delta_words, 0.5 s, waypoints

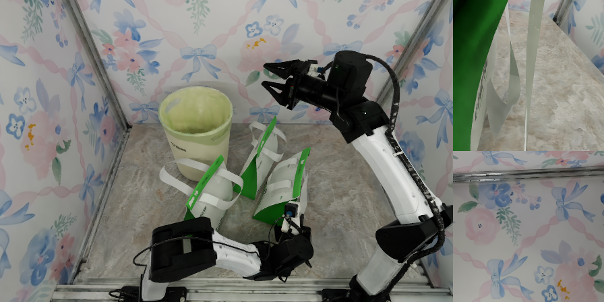R 104 371 550, -82 3 57, 0 100 -5, 46. L 230 743 346, 48 24 84, 86 -33 -40, 0. Camera 899, 0 77 64, 100 0 0

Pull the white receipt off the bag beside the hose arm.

L right 1 down 9 away 3 tipleft 1 close 1
